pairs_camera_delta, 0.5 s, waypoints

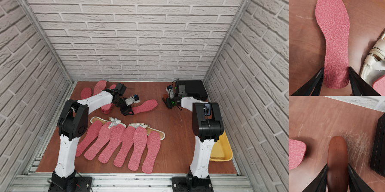R 185 41 955, -23 5 97, 93 -27 24, 43. L -95 103 894, 48 47 74, 35 67 -65, 56. Camera 802, 1 -63 -78

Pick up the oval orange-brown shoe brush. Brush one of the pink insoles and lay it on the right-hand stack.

R: position x=+4 y=-4 z=-15 rotation rx=-0.1 ry=-0.6 rz=-0.9 grip=-14 | L: position x=-34 y=-46 z=-50 rotation rx=+6.3 ry=-11.4 rz=-15.8 grip=-11
